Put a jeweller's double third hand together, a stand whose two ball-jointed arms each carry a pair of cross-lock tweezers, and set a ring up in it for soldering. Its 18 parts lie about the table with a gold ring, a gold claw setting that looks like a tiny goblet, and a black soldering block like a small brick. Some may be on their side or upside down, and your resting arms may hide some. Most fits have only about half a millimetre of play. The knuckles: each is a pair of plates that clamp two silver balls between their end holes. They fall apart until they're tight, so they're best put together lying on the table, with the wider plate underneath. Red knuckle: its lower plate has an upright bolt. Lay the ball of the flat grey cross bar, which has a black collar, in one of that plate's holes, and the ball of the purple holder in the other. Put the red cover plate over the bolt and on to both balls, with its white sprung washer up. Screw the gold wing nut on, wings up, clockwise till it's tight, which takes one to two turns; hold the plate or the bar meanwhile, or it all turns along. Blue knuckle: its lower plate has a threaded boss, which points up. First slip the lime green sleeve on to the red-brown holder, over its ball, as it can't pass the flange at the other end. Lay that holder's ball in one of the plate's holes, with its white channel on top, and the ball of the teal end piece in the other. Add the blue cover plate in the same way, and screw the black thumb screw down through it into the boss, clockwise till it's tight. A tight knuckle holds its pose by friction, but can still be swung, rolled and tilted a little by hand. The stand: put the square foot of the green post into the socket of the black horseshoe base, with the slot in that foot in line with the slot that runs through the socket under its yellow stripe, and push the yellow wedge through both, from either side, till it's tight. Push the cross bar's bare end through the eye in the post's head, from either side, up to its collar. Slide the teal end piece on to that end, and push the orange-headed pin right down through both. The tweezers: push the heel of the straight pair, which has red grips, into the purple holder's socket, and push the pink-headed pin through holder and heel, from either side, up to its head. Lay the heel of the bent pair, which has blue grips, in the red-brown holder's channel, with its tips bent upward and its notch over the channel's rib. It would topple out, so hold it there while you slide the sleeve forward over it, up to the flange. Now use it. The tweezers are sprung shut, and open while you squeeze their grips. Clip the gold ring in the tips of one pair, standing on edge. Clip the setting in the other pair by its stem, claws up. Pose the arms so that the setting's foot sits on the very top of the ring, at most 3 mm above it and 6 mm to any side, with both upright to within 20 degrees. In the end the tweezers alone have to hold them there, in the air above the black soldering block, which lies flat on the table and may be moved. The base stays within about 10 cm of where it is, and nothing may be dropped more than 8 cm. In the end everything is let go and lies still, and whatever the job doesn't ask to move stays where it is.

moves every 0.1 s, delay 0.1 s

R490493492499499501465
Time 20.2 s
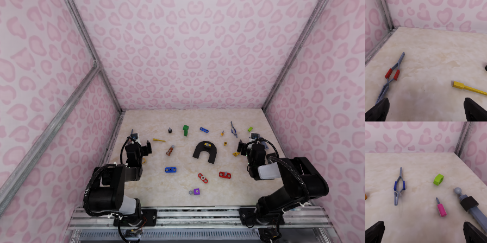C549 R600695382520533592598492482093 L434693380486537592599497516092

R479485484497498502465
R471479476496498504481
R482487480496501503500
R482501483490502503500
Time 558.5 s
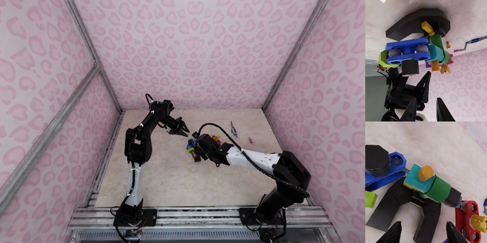C549 R530688371489572568574460554054 L506676382576562480539481590025

R494494504487472495500 L468508497520501522500
R496499502486472494500 L466507496521501522500
R496504500485472493500 L464506498521500523500
R497508499484472492500 L463507498521500523500
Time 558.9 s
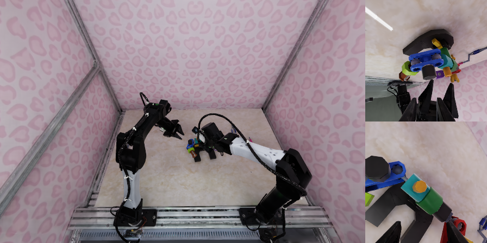C549 R530684376479579558559463572054 L497676377563577491544474586025

R497508498484472493500 L461509498520499523500
R498507497483472493500 L459509499520499523500
R499506496483472493500 L457510499520498524500
R500506495483472493500 L456509500520497524500
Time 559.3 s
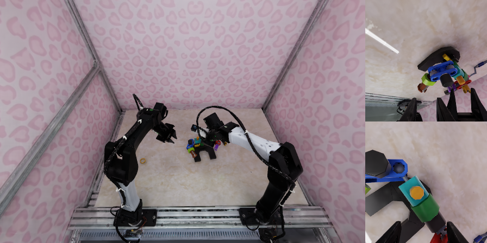C549 R530684381473587542538469587054 L486677371547588505549470581025

R501506493483473494500 L455510500520496524500
R502507491483474494500 L457510501518496523500
R502507488485479495500 L465508506515497519500
R502507486486482496500 L470509509513497516500
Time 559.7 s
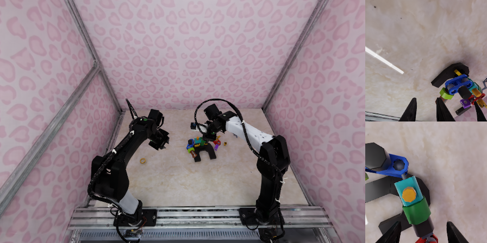C549 R530684385471592527516477596054 L475679365529594519554467578025

R502506484487485497500 L474510509512498514500
R502505487488487498500 L476511507510498513500
R502505488489489498500 L479507508509498511500
R502505488489491499500 L482504511509498510500
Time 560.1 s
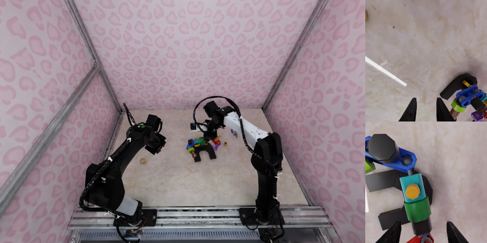C549 R531684385472595517503483599054 L469682363519594527556467576025

R501505488490492499500 L483504511508498509500
R501505488490493500500 L485504510507498508500
R501504491489491499500 L488502511506498507500
R501503493487487498500 L490501511505498505500
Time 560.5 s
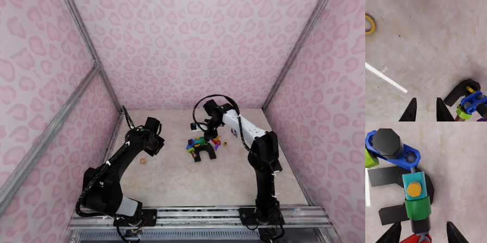C549 R531684385473596512496487599054 L466683362514594531557467575025

R502503494486486497500 L492500512504499505500
R504506488487489498500 L493501511504499504500
R505507480488493498500 L493501510504499504500
R504506478489495499500 L493501510503499504500
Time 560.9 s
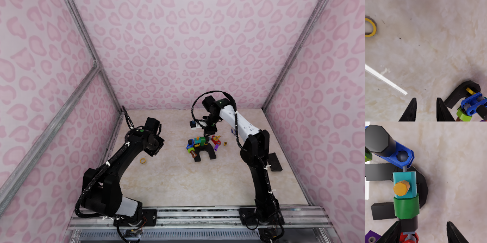C549 R531684389475597506486490599054 L465683363513594532557466575025

R501504482491497500500 L494501508503499503500
R500503485492498501500 L496501506
R499503487493498501500 L498501504
R499503489494499501500 L499502502
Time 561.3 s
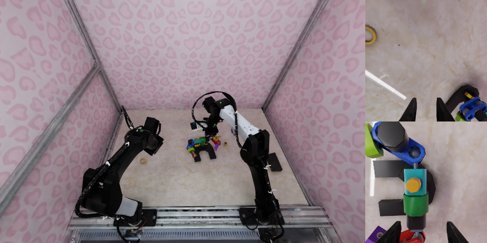C549 R532684386476597501484495599054 L464683365510593536557465574025

R499503493496499501500 L500503500
R499502496 L500503499
R500502498 L501503499
R500502500 L501502499
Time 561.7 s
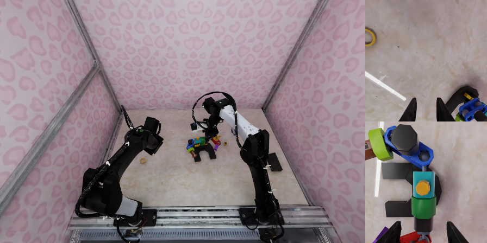C549 R531685384474597497483498599054 L464683365510593536558465574025

L501502499
hold
hold
hold
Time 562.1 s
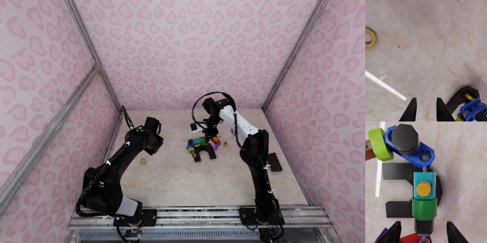C549 R531685384475597496483499599054 L464683365510593536558465574025

hold
R498508500
R495515499
R494519499
R494514502
R492508504503500501500
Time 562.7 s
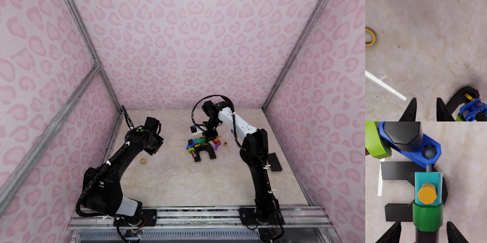C549 R532691383476597494483502598054 L464683365510593536558465574025

R492506503503500501500
R492506502
R494509500
R494509500
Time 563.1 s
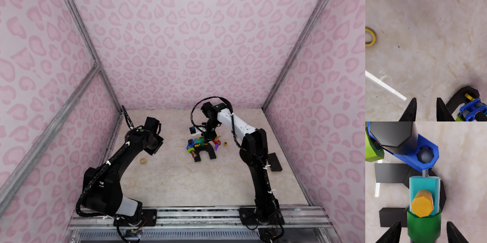C549 R530693384475597495482500598054 L464683365510593536558465574025

R495507500
R495504501
R496504501
R496503500
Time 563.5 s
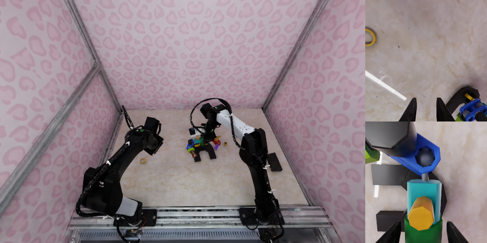C549 R530695384475597495482500598054 L464683365510593536558465574025

R497503499
R497502499
R497502499
R497501499
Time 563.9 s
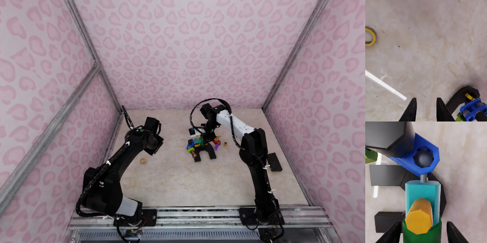C549 R529696384475597496482500598054 L464683365510593535558466574025

R497501499
R498501499
hold
hold
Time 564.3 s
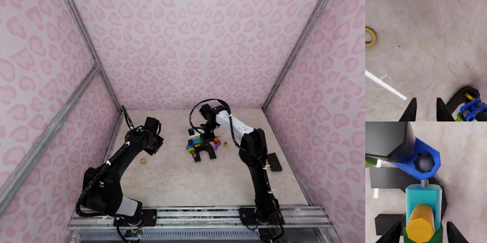C549 R528696384475597495482500598054 L464683365510593535558466574025

R501498502
R501498501
R501498501
R501498501
R501498501501500500460
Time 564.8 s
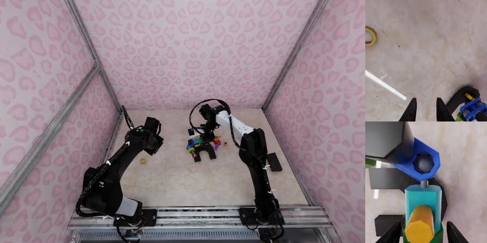C549 R528697384475597496483500599054 L464683365510593535558466574025

R501498501501500500460
R501498501501500500465
R501498500501500500466
R501498501501500500466
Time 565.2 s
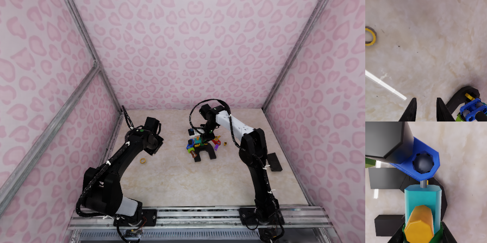C549 R528697384475597496483500599036 L464683365510593535558466574025

R501498501501500500466
R501498501
R501498501
R501498500
R501498500
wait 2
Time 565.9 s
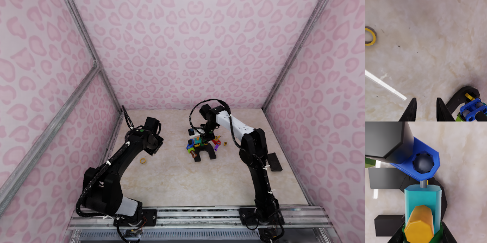C549 R528697384475597496483500599036 L464683365510593535558466574025

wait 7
R500495500
R500491500
R500487500
R500483500
R500484500
R500484500
R500484500
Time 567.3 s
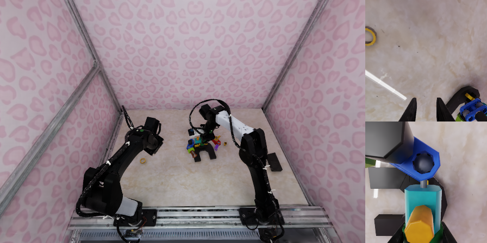C549 R528697384476597496483500599036 L464683365510593535558466574025

R499484500
R499484500
R499484499
R499485499
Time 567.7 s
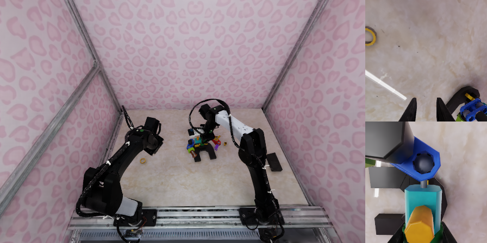C549 R529696384477597495483501599036 L464683365510593535558466574025

R498485499
R497486500501499503490
R495487501502499503490
R492487502502499505490
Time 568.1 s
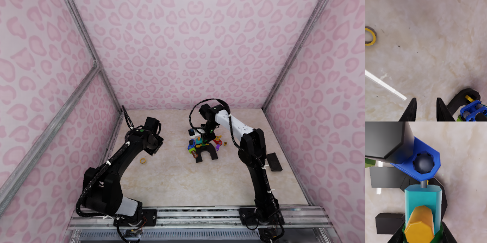C549 R531696383481598494483503599036 L464683365510593535558466574025

R489488503502500507490
R489488504503500508490
R489490504502500507490
R490491502502500507490
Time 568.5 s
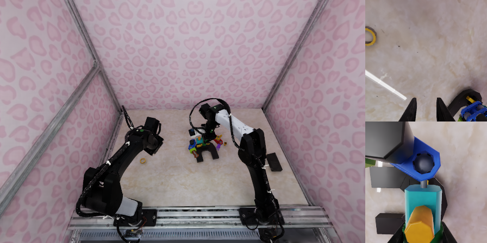C549 R531695383481598495482502598036 L464683365510593535558466574025

R491491501501500506490
R493492500501500505490
R496493500501500503490
R498493500
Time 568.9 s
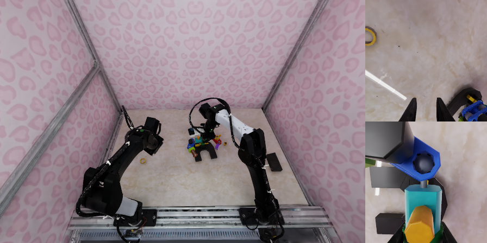C549 R529695384478597495482501598036 L464683365510593535558466574025

R499494500
R499494500
R499494500
R500494501
R500494501
R500495500
R500495500
R500495500
R500495500
R500497500
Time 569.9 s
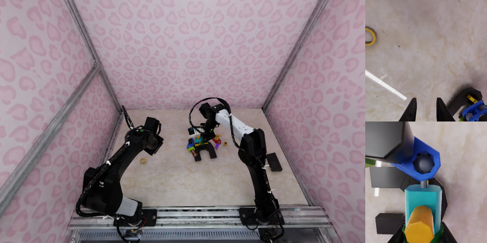C549 R529694384477597496482500598036 L464683365510593535558466574025

hold
hold
hold
hold
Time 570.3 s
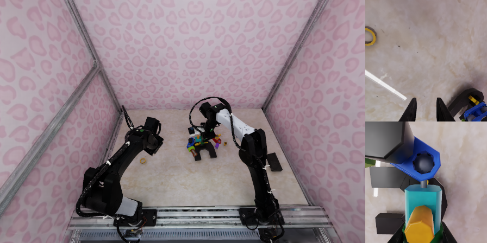C549 R529693384476597497482499598036 L464683365510593535558466574025

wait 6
R494502501499505500490
R488503502499509500490
R483503504499512501490
R477503506500514501490
R475505508501513501490
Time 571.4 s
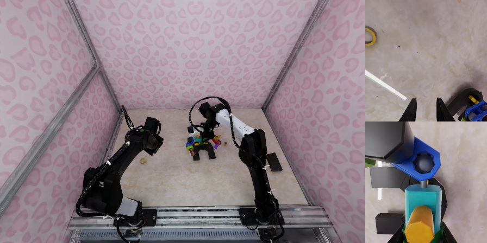C549 R528692384476597497491501600036 L464683365510593535558466574025

R477508510501512500490
R483513511501510500490
R489521512500507499490
R493527512500505498490
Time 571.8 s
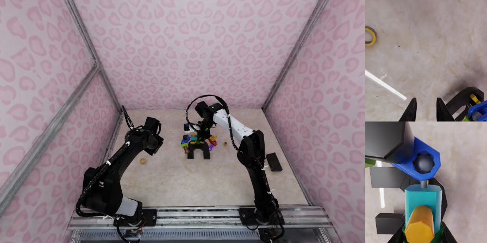C549 R522689383473596500501500600036 L464683365510593535558466574025

R495528512500503497490
R495531512501502497490
R495534512
R495535512
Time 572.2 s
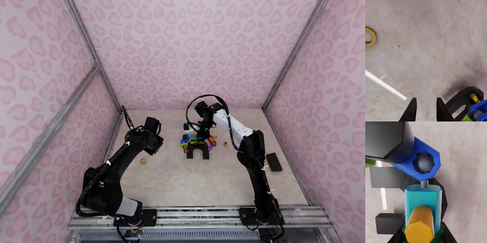C549 R522689383473596501504501600036 L464683365510593535558466574025

R496533511
R496529511
R496527511
R496527511
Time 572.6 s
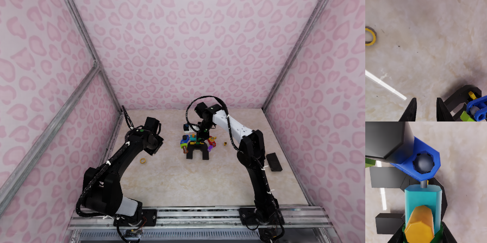C549 R522691384473596501505501600036 L464683365510593535558466574025

R496527511
R496526510
R498521508
R500513504
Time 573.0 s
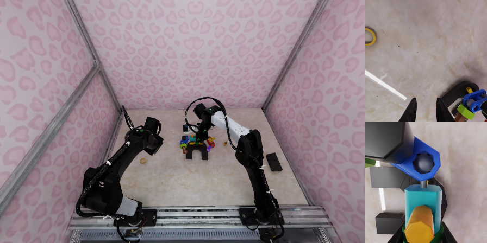C549 R521696385474597501505500600036 L464683365510593535558466574025

R501505501
R501505501
R501505501
R501505501
R501505502
R501505501
R501505501
R501505501
R501504501
R501504501
R501504502500500499514
R501504502500500499512
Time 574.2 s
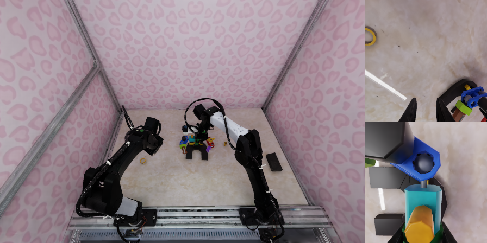C549 R520696386475597501505500600036 L464683365510593535558466574025

R504494502500500499511
R514490495496500497500
R519486495495501495500
R522482493494501495500
